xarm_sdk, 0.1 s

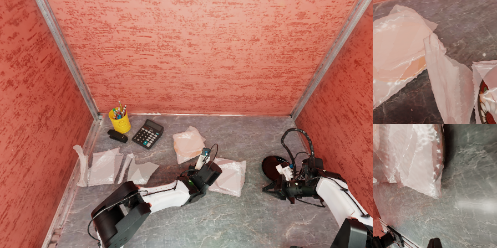R 249 -258 110, 25 66 -71, -26 -66 -70, 0. L 359 -12 96, 80 -14 -58, -23 -97 -8, 15. Camera -64 66 870, 65 -1 -76, 0 -100 2
right.set_servo_cartesian([249.3, -258.3, 110.3, -135.5, 0.6, -21.1])
right.set_gripper_position(0)
left.set_servo_cartesian([359.4, -12.0, 96.0, -172.3, -54.1, -19.5])
left.set_gripper_position(137)

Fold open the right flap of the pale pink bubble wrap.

left.set_servo_cartesian([335.7, 15.6, 96.8, -184.2, -52.4, -12.9])
left.set_gripper_position(0)
